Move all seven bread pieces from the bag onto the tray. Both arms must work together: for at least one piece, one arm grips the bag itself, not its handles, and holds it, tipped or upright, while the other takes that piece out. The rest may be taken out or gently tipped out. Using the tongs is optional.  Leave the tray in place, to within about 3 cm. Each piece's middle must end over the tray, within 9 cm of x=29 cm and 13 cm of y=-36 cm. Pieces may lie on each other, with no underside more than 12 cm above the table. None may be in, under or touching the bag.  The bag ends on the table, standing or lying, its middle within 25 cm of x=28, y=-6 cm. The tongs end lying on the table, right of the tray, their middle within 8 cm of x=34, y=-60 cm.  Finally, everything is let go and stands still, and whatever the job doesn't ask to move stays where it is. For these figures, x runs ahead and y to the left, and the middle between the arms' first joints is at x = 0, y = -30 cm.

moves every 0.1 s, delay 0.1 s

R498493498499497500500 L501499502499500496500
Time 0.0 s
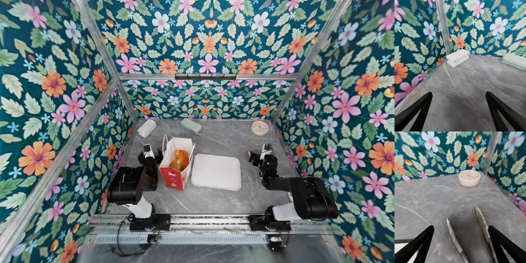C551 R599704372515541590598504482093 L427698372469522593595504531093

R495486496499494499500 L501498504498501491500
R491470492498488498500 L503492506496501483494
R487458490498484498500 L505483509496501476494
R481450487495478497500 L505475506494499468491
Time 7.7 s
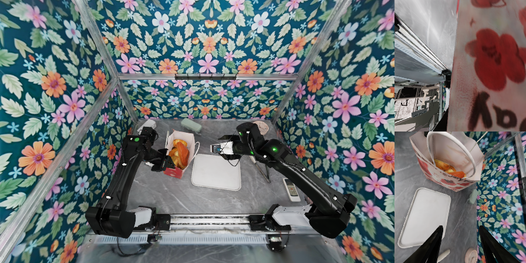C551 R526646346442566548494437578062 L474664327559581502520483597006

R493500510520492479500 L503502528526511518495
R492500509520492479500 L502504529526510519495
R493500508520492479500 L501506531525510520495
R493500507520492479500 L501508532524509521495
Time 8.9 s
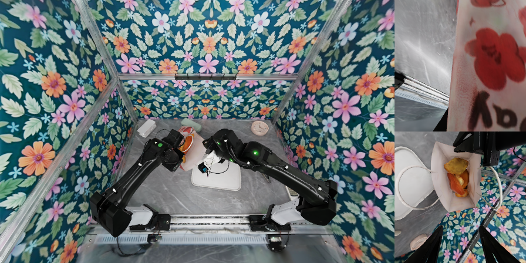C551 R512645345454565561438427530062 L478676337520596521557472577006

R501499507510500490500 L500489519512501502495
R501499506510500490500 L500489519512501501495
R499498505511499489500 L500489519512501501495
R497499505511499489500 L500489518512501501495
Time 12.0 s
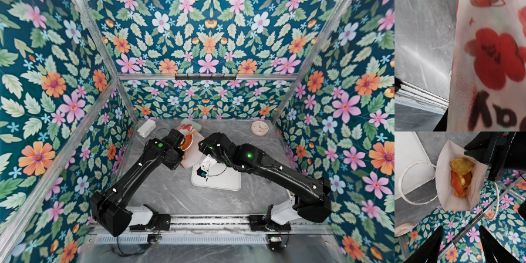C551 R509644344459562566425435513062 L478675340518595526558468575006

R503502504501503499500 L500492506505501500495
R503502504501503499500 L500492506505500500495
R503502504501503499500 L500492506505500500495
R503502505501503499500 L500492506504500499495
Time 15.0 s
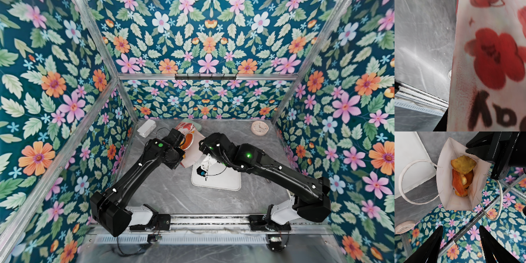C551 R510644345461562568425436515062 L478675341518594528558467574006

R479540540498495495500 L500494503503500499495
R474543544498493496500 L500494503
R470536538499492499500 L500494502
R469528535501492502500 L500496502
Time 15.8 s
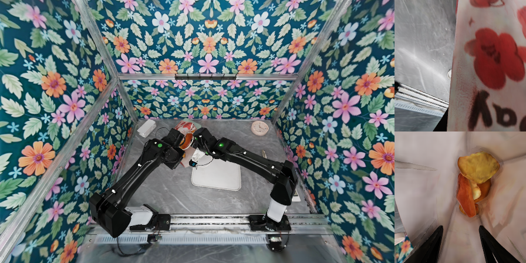C551 R498670367464568564419443515061 L478674341518594529558466574006

R479524535501498502500 L500497501
R483527533 L501497501
R486525529 L501497501
R488521525 L501497501
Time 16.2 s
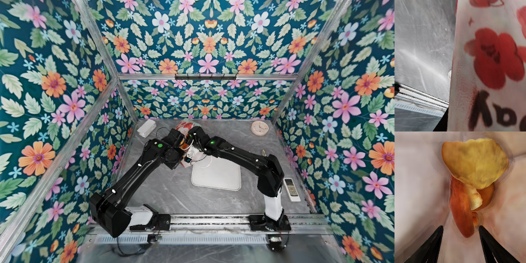C551 R491678377462567564420441514061 L478674341518594529560466572006

R490516522 L500497502
R491513520 L500497502
R494508514 L500497502
R497504509 L500497502
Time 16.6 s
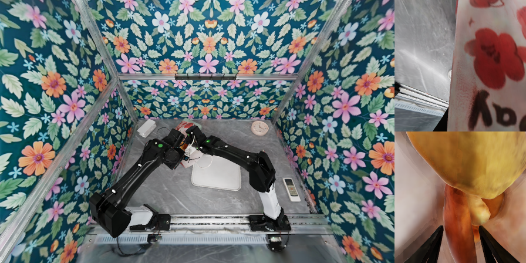C551 R488684383462567564420441514061 L478674341518594529560466572006

R499501505500498500460 L500497502
R499500504500498500460 L500497502
R498500504500498500460 L501497501
R497499503500498502468 L503497500
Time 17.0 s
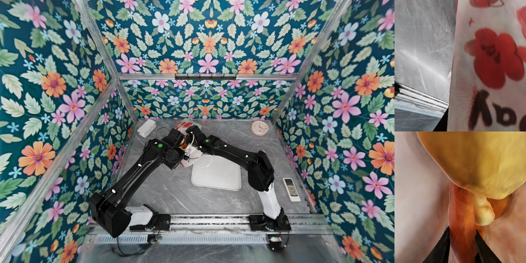C551 R488685384463567564419442513032 L478674341517594530560466573006

R497499504500499502469 L503497500
R497499504500499502469 L503497500
R497499504500499502469 L503497500
R497499504 L503497500
R497499504 L503497500
R497499504 L503497500
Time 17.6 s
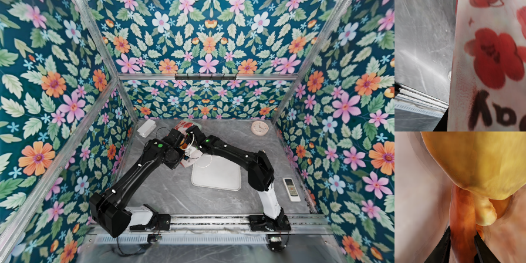C551 R488685384463567564419443513031 L478674341517594530560466573006

R497499504 L502498500
R498499503 L503498500
R499499503 L502498500
R499499503 L502498500
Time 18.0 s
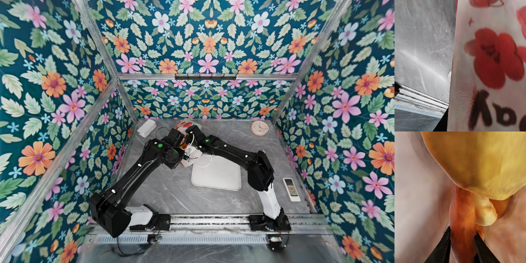C551 R487685384463567564419443512030 L477674341517594530559466573006

R499499503 L502498500
R499499503 L502498500
R499499503 L502498500
R500500503 L502498500
R500500503 L502499500
R500500502 L502499500
R500500502 L502499500
R500500502 L502499500
R500500502 L502499500
R500500502 L502499500
R500500502 L502499500
R500500502 L502499500
R500500502 L502499500
R505490493 L502499500
R510481485 L502499500
R516471475 L502499500
R520461467
R522449460501501503490 L498499502
R523441454501501503490 L495500504502498503495
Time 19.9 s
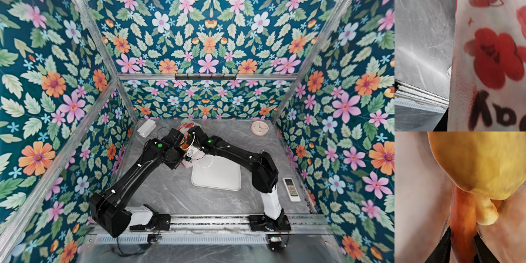C551 R491682381463568564419443513030 L480673340523593528559464572006

R527440447 L492503505502497505495
R531444442 L490507504501498507495
R535450441499500497490 L488512501499499509495
R537452442500500495490 L487515498498500510495
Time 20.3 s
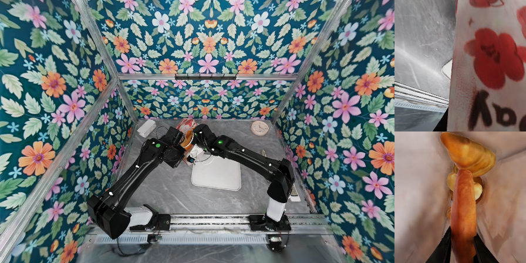C551 R497665369459565564423438513028 L482670342527591532555458572006

R538452443501500495490 L487516497497501511495
R539453443501500494490 L487516497497501511495
R544461449500503497490 L487516497497501511495
R548468455499506501490 L487516497497501511495
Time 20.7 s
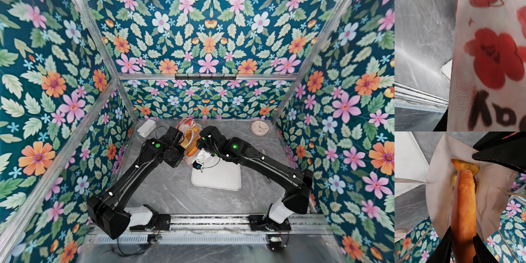C551 R504652354458566563423438513028 L482669342527591533554458573006

R558491469496512509490 L487516497497502511495
R565516478493516515490 L487516497497502511495
R565533486491519520490 L487516497497502511495
R558532495492520525490 L487517496497502511495
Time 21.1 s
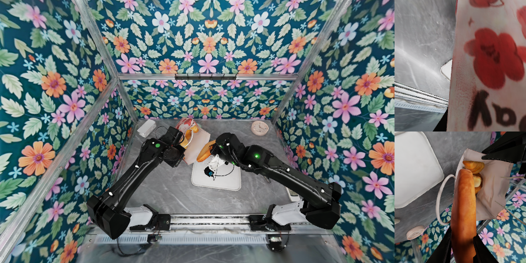C551 R522653345461567563431433527028 L482669342527591533553458573006

R546528499495516528490 L487517496497502511495
R539527501498512527490 L487517496497502511495
R533531504501507523490 L487517496497502511495
R527534507503503520490 L487517496497502511495
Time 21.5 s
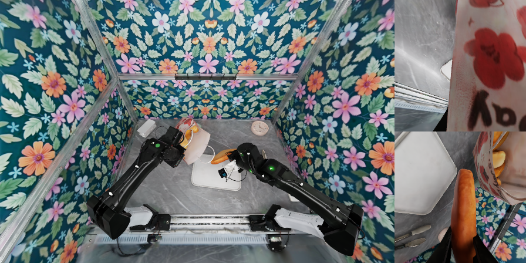C551 R542669346462566565454425548028 L481669342527591533553458573006

R521539511505498516490 L488517496497502511495
R516541513508494512490 L490516495496502510495
R512541516511490509490 L492515494496502508495
R510541518513487507490 L494515493495502506495
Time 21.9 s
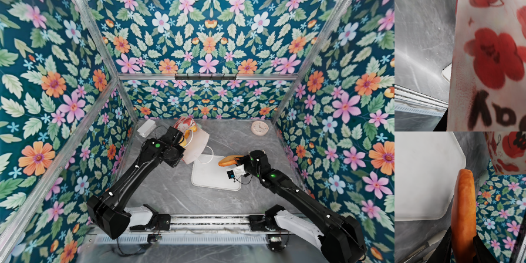C551 R555690350459563566469423556027 L480670343523591535555458572006

R507538519514487505490 L501510503497510510495
R504533518516486504490 L507506512499518515495
R496517514517487503490 L512500521502524519495
R492505511517489503490 L515494525505528519495
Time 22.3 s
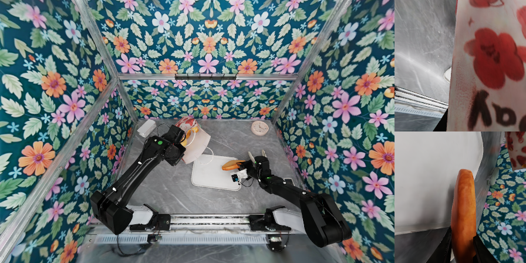C551 R564713354453562563472422556027 L481670347518593533566464566006

R488496509517491502490 L515490524506530520495
R490500505513493500490 L513491523506530521495
R492499502510494499525 L512493523505530522495
R494496500507495498525 L512495522505530522495
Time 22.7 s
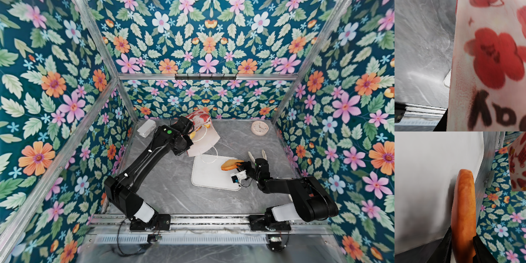C551 R562715356449554566472416547028 L487665356515592537584469544006

R495495498506496498522 L512495522504530522495
R495496496504496498500 L513494523505530522495
R502490486503496498500 L514495522505530521495
R509484477502496498500 L515496520506529521495
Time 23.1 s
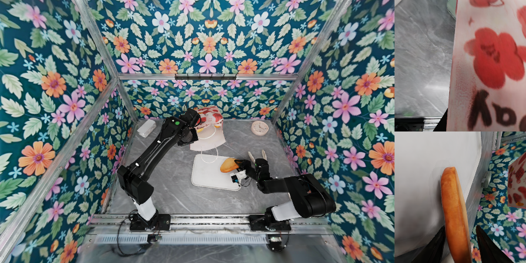C551 R562714357448552568472414543051 L492661365510591541597482516006

R514478469501497498500 L516500517506529519495
R514479464498497499500 L518502515507528518495
R512483459489500503506 L520505513508527515495
R511487456479503507506 L523505514510527513495
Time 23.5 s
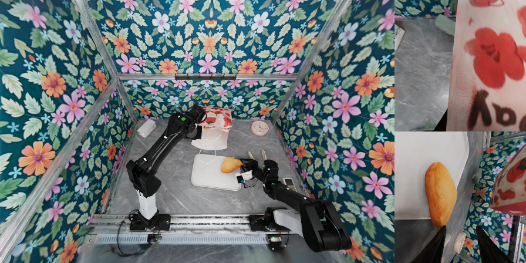C551 R568701353449544574475410536052 L496659371507589545599498488006

R509484454472507513511 L527505514512526509495
R508477456467510518508 L531509515514526507495
R508476454464513521511 L532513511514525505495
R506477452463513523507 L533508508515525503495
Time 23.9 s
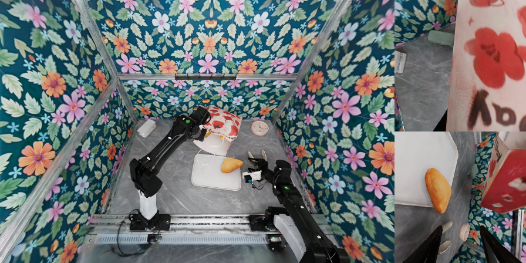C551 R574688346451547574490413549065 L502663374510586550592511463006

R505479450462514525511 L534498507518525499495
R503476449463514526508 L536491507520525495495
R501472448464513526512 L538489506520525493495
R498470448465512527508 L541491506519526493495
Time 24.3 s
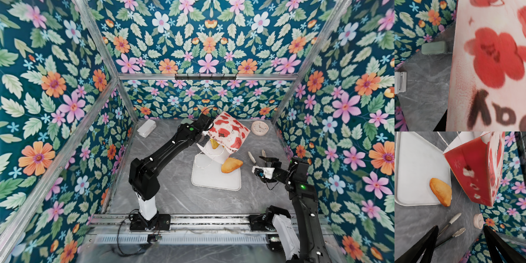C551 R581675338455555570520430569079 L508670375517581556580522444006

R496471448465511528511 L544493505518527493495
R492471447466511529507 L544495503518527493495
R483482455475504523500 L544495501518527493495
R474493463483497517500 L544492500518528492495
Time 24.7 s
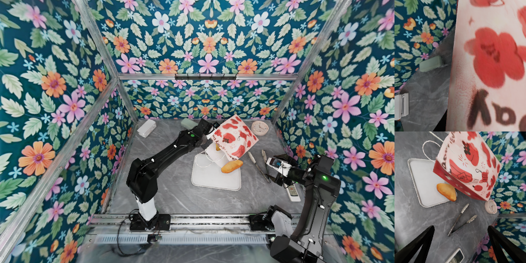C551 R590662330457563564550457575091 L515674377529574560565531430006

R470502470490493512500 L537485500515521491495
R475501478494493508500 L529480500511515490495
R479500483496494506500 L522479498507509490495
R481499485497495505500 L518483497504506491495
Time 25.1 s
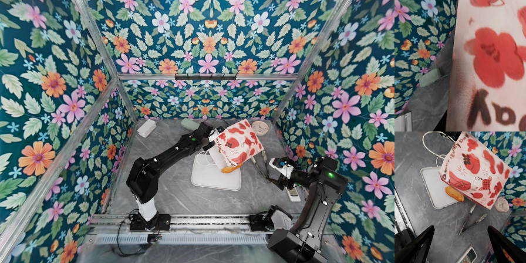C551 R587662325452565559553468579091 L521675378540568561552538424006

R483499486497495505500 L515486495503505491495
R483499487498495505500 L514487495502504492495
R483499487498495504500 L514487495502504491495
R483499487498495504500 L514487494501504492495
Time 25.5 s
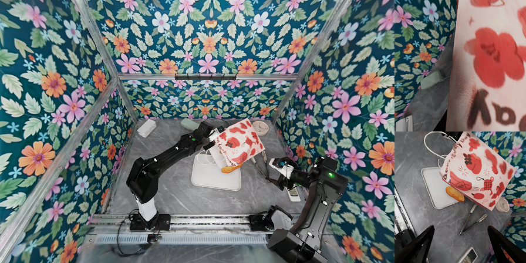C551 R587662325451565558553469579091 L522674378541567562551539424006

R483499487498495504500 L514487494501504492495
R484499487498495504500 L514488494501504492495
R484499487498495504500 L514488494501503492495
R484499487498495504500 L514488494501503491495
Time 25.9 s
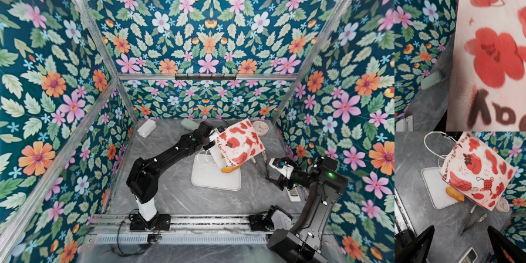C551 R587662325451565558553469579091 L522674378541567562551540424006

R483499487498495504500 L514488494501503491495
R483499487497495505500 L513488494501503491495
R483499487497495505500 L513488494501503492495
R484499487498495504500 L513488494501503492495
R484499487498495504500 L513488494501503492495
R483499487498495504500 L513488494501503492495
R483499487497495505500 L513488494501503492495
R484499487497495505500 L512489494501503492495
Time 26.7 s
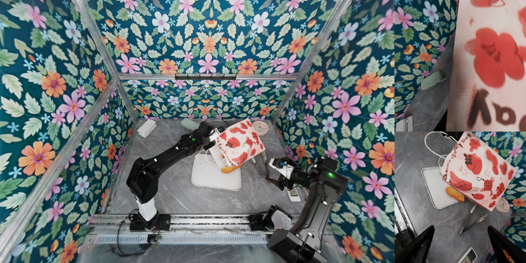C551 R587662325451565558552468579091 L522674378542566562551539424006

R484499487498496504500 L509490496500502493495
R484499487498495504500 L505493498500501495495
R484499488498495504500 L503497500500500497495
R484499488498495504500 L501499500
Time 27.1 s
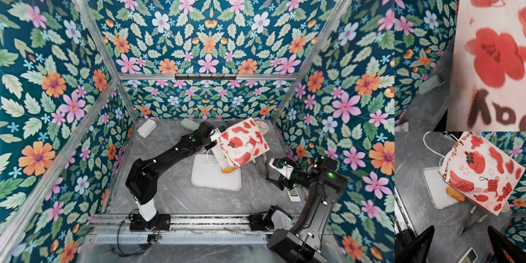C551 R587662325451565558552468579091 L525672377547564562551538423006

R484499488498496505500
R484499488498496505500
R484499488498495504500
R484499487498495504500
R484499487497495504500
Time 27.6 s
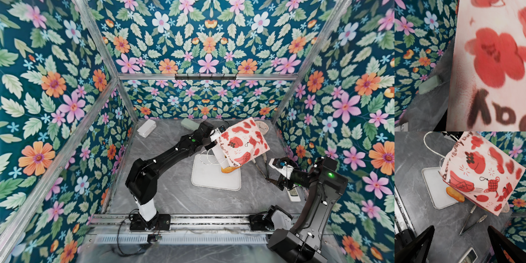C551 R586662325451565558552468579091 L525672377547563562551537423006

R484499487497496504500
R484499488497496504500
R484499488498496504500
R485499488497496504500
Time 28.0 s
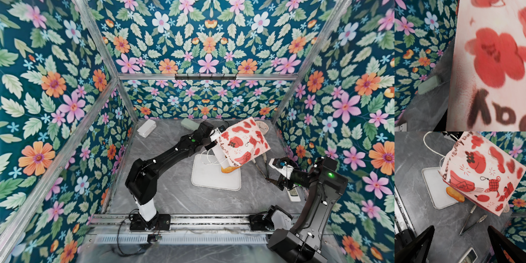C551 R586662325451565558552468579091 L525671377548563562552537423006

R485499487497496504500
R485499487497496504500
R484499487497496504500
R484499488498496504500 L498507500502500498495
R485499488498496504500 L495514499504500495495
R485499487497496504500 L493520499506500493495
R484499487497496504500 L495518501508500491495
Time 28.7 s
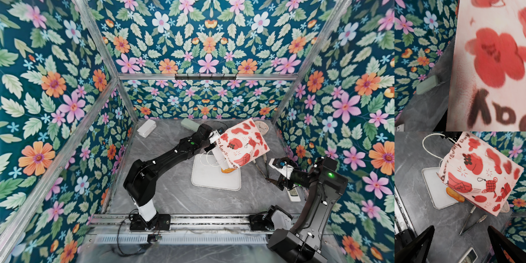C551 R586662325451565558552469579091 L524677374549561562552536423006

R484499487497495504500 L497512505510500489495
R484499488498496504500 L497505508512499487495
R485499488498496504500 L496500509512499485495
R485499488498496504500 L496497509513499485495
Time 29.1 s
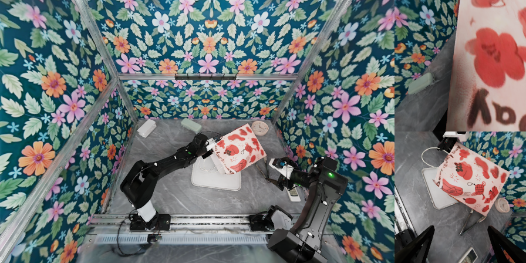C551 R586662325451565558552469579091 L521686373553556564554536424006

R484499487497496504500 L496496509512499484495
R484499487497495504500 L496496508512499484495
R484499487497496504500 L496495508511500483495
R485499487497496504500 L495497507511500483495
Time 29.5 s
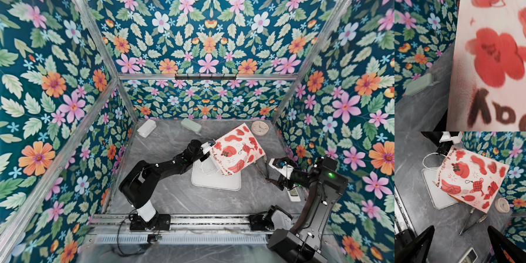C551 R586662325451565558552469579091 L519689373558544568559536427006

R485499488498496504500 L494499507510500483495
R485499487498496504500 L494504506508500484495
R484499488498496504500 L495507505507500486495
R484499487498495504500 L495507504506499487495
